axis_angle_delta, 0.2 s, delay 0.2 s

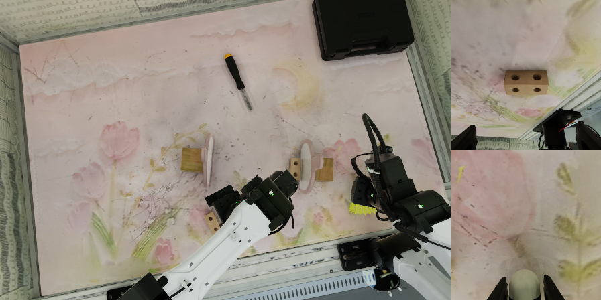R 170 -295 36, 20 -8 -98, -37 -93 0, 32. L 155 78 91, -11 38 -92, -96 -29 0, 89. Camera 216 59 832, 14 -3 -99, -19 -98 0

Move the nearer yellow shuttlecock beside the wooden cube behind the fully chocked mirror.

right position: -0.5 0.4 -1.3; rotation: 0.44 0.84 0.33 5.2; gripper: 3.0
left position: 0.0 0.4 -3.9; rotation: -0.95 0.27 -0.15 0.2; gripper: 9.0
